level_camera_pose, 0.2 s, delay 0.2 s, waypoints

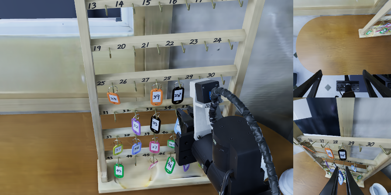R 74 619 452, -33 27 90, 94 7 32, 17. L -275 628 275, -1 88 48, 100 1 1, 93. Camera 949, 1 78 62, 100 -1 0
R518655363467527590594507532017 L431657319499588548600501501093

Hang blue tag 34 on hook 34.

R516659366469531590595508531013
